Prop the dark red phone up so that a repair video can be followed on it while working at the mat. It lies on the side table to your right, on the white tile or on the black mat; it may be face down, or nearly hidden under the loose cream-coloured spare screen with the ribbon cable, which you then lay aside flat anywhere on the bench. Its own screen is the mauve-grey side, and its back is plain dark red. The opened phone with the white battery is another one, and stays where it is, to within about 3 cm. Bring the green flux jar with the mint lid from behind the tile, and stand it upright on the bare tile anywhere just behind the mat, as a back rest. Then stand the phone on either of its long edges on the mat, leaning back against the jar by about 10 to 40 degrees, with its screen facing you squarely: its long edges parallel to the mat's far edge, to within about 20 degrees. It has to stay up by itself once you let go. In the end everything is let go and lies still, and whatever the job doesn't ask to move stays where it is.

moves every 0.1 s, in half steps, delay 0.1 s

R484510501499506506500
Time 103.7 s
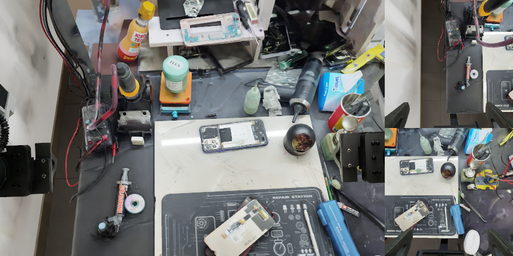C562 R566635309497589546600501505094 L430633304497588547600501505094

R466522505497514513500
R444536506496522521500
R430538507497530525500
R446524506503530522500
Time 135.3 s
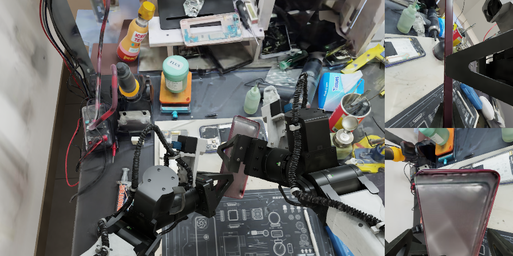C562 R519671324446569548580560504093 L515675314578535551559432456008

R503512493 L513470505511504494493
R519492482504506499500 L513470505511504494493
R534470470513510501500 L513470505511504494493
R533450491523506495500 L513470505511504494493
R529442518530504487500 L513470505511504494493
R518470529521502483500 L513470505511504494493
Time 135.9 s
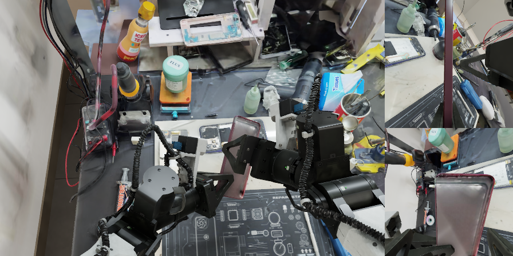C562 R521664324446564555579560509093 L515675314579535551559432456008

R507480552518500478500 L499474506512504497493
R496492568517498474500 L483480506512504499493
R487496583518496470500 L466490505511502504493
R488502560515498474500 L468492503509500502493
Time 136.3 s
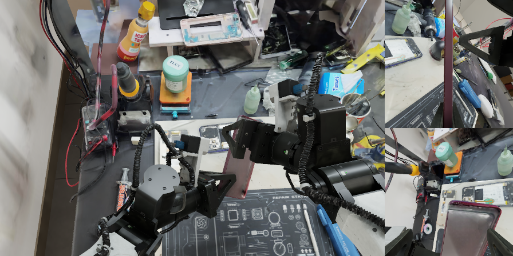C562 R521659332449562560583553516093 L516674314580533550557433453008

R482504559515496474500 L462502504509500512493
R479506564514496472500 L459510501511504520493
R470510580516494470500 L453516500510504527493
R480514560511496475500 L465512497507504523493
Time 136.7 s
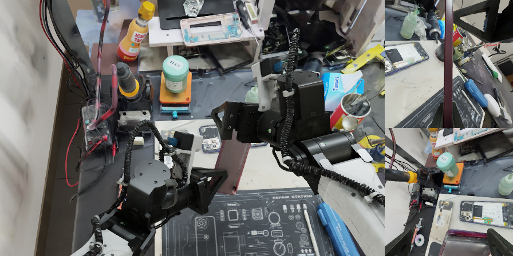C562 R516658343452562562587544524093 L511675316578536551561439450008

R479520556513498473500 L465510497507506525493
R476520560513498473500 L463508498508508527493
R463522574514496470500 L455508501508508529493
R473524557511498475500 L463504498505506523493
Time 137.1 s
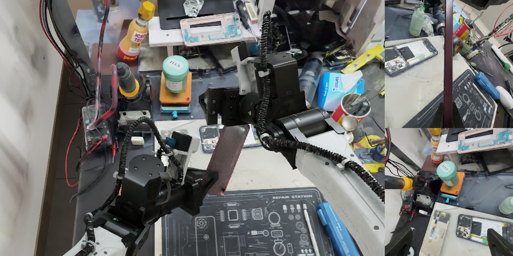C562 R511659353455563563589533531093 L507677317575543550566448445008

R475530553511498473500 L463508492505508523493
R473534553513498473500 L461510488504510526493
R461536566514496472500 L454510487504510530493
R472538549509498476500 L463504490503508524493
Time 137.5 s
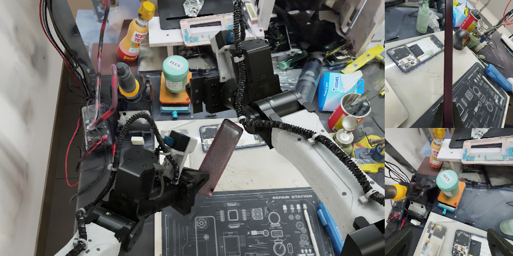C562 R504662363458563565590522537093 L502679317571550549569458441008

R472542549509498476500 L462504484503510524493
R470542551511498475500 L459508480502512526493
R460548560513496473500 L451508480500514529493
R468548542509498477500 L461504480499512523493
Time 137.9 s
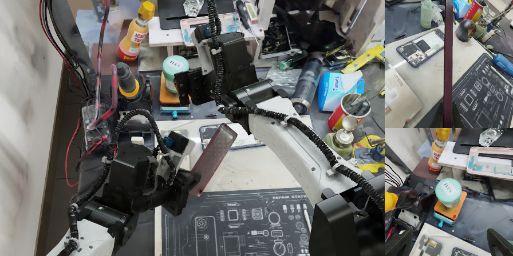C562 R498667371460563566590512542093 L498680317568557546570469436008

R474554542506500480500 L462504474499514523493
R480556547504504483500 L460506466497516523493
R474560561505504485500 L453504463495518526493
R481558543501504487500 L460502468496514521493
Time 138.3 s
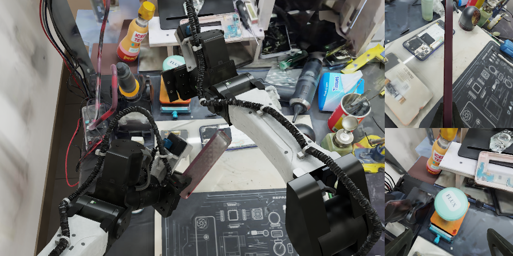C562 R492673379462563568589505545093 L493681316563564543569478431008

R492546518499504488500 L453500455495520524493
R501526504500506490500 L445502442494526530493
R502512502500506492500 L433496428491534533493
R502512502501506494500 L431494417489540533493
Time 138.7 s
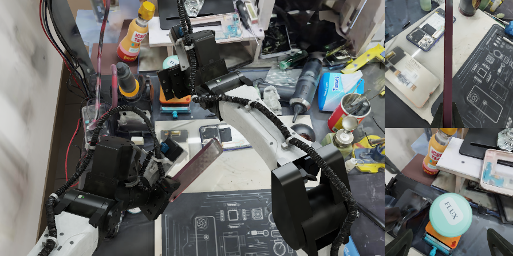C562 R490678383463564567589503545093 L486681313559571539564488424008

R504514499501504494500 L436492403486542530493
R503520497498504492500 L445494397483542524493
R503520497498506492500 L458496399480538519493
R503520497498506492500 L468494407480532512493
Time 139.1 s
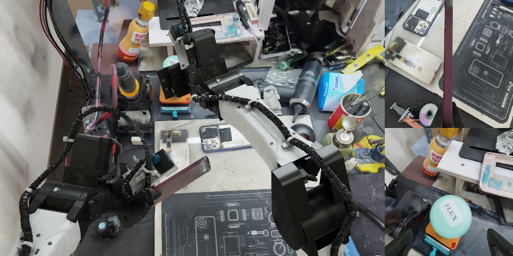C562 R489677383463564568589503546093 L478678307553579529551498414008

R503520497498506492500 L475492413479526509493
R503520497499506494500 L479490421480520504493
R503520497499506494500 L482488428482516502493
R503520497499506494500 L486488434482512502493
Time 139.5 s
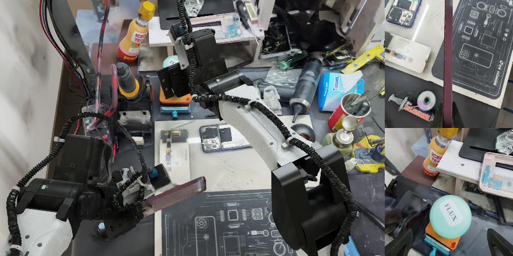C562 R490677383463563568589503545093 L474677301551583521540499408008

R503520497498506492500 L488488437482512500493
R503520497498506492500 L487488439482510500493
R503520497497504495500 L487490439482508500493
R505520497497504495500 L489492441481506498493
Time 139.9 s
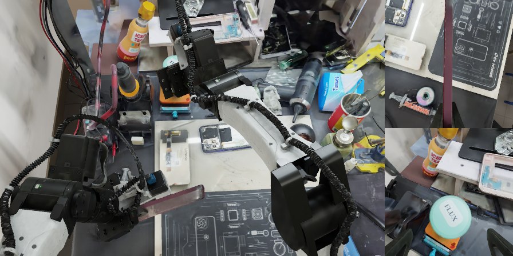C562 R489677383464563569589502545093 L473676298550584518534500406008

R505520497497504495500 L492492444481504498493
R505520497497504495500 L493492450483500498493
R505520497497504495500 L496492454483500496493
R505520497497504495500 L495492456483498496493
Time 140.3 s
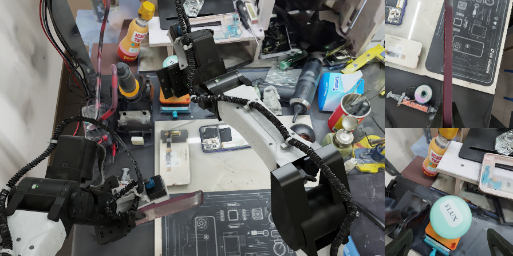C562 R489677383464563569589502545093 L472675297550585516531500405008

R503520497497504495500 L495494456483498496493
R503520495 L497494458483498496493
R501520496 L497494458483498496493
R503518495 L499494457483498496493
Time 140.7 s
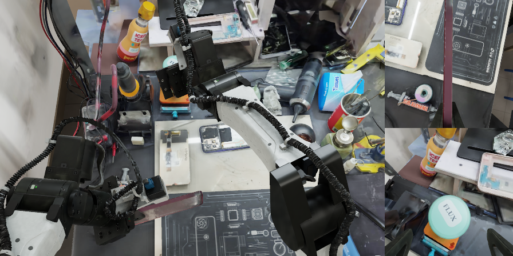C562 R490677384466563570590500544093 L472675296550585516530500405008

R503518495 L499494457483498496493
R503518495 L497494458483496496493
R503518495 L497494458483496496493
R501518496 L497494458483496496493
R501518496 L499494457483496496493
R501516496 L499494457483496496493
R501512496 L499496459483498496493
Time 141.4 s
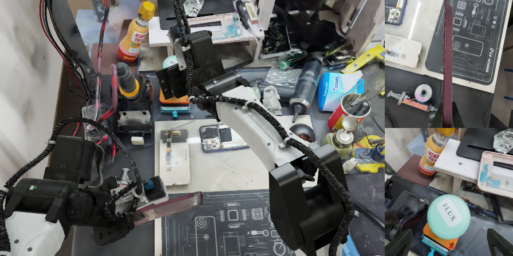C562 R490678384467564569590500543093 L472675296550585516530500405008

R501510496 L500500461481498496493
R501510496 L498500464481498496493
R501510496 L498500464483498496493
R501510496 L499500466483498496493
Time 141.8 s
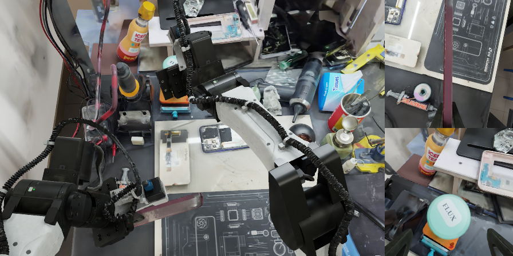C562 R490678384467564569590500543093 L472674295550585516530500405008

R501508496 L501500465483498496493
R503508495 L501500465483498496493
R503508495 L501500465483498496493
R501506496 L501500465483498496493
L501500465483498496493
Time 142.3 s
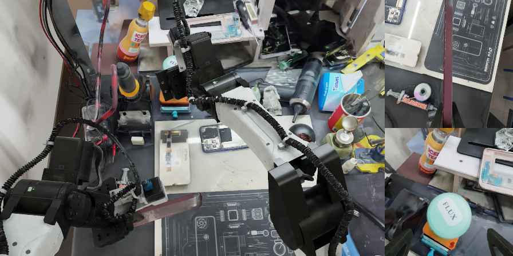C562 R490679383467565569590500543093 L471674295550585516531499405008

L501500469485498497493
L500500473487498499493
L500500482491498498493
L501500485494500499493
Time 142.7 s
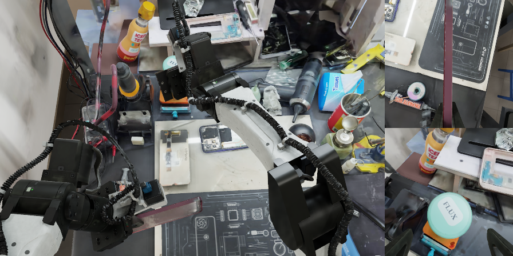C562 R490679383467565569590500543093 L472675293551585512531495405008

L499500488
L499500488
L499500488
L500500490
L500500490
R498506509 L500500490
R492512520500500502500 L500500490
R485522536 L500500490
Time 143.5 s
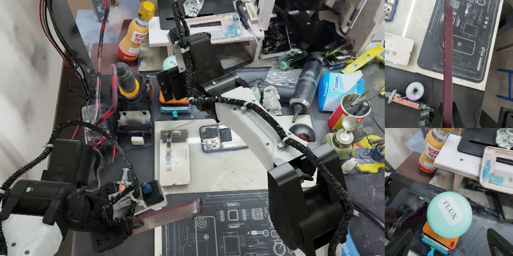C562 R490681383467565568590500543093 L472675292551585511531494405008

R478520548505500503500 L500500492
R480506547507500505500 L501500494
R482496541508500507500 L499500496
R487482527508500507500
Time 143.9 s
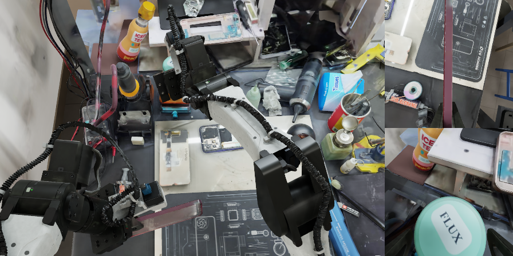C562 R487689388468567567590500543093 L472675291551585510531493405008

R492472520507500505500
R495470515507500505460
R495468515507500505460
R495474513507500505460
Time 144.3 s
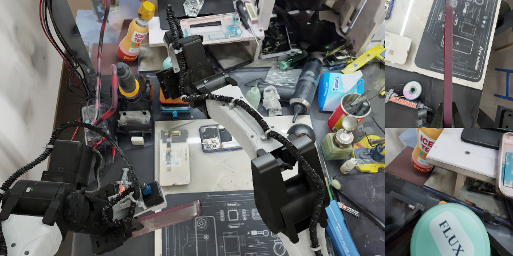C562 R487689389468566568590500543068 L472675291551585510531492405008

R495474513507500505460
R497474513507500505460
R495474513507500505460
R497474513507500505490
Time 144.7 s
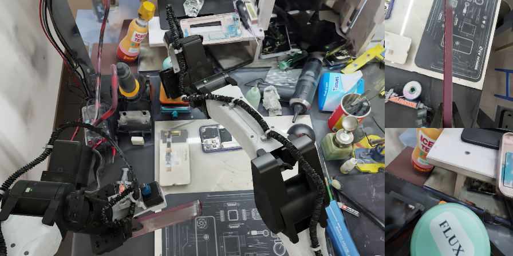C562 R487689389468566568590500543062 L471674291551585510531492405008

R497474513507500505490
R498448509507500505490
R503422503507500505490
R524396476510502506490
R543370454514502507490
R540372459514502509490
R540362467523504511490
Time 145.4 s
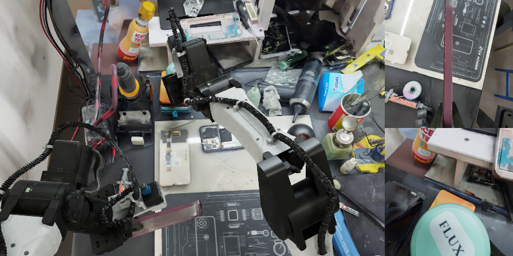C562 R490688383469570565590500543062 L471674291551585510531492405008

R538366469528504514490
R550378458528504514490
R551376462532506516490
R552368468537506519490
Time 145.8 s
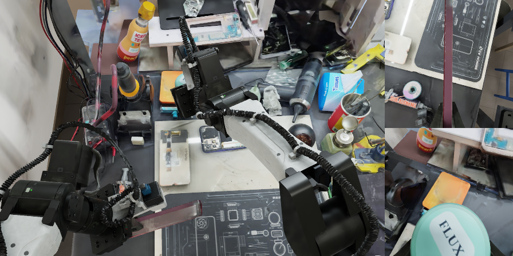C562 R496684371470571563590499543062 L471674291551585510531492405008

R552370468539506518490
R550380467539506518490
R550390465539506518490
R548400465536506517490
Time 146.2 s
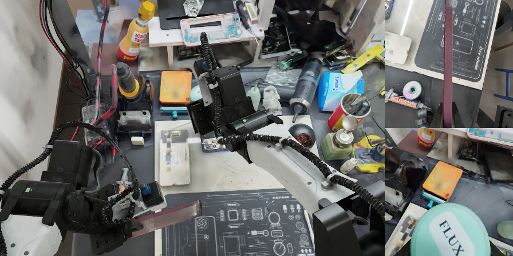C562 R504680359470568566591500542062 L471674291551585510531492405008

R547410463536506517490
R545416464536506517490
R545420464536506515490
R544428466534508515490
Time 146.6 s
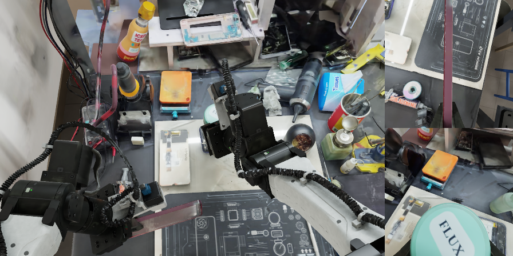C562 R512680347470566569592500540062 L471674291551585510531492405008

R542434466534508515490
R542442466534508515490
R540454469532508514490
R537460474529508512490
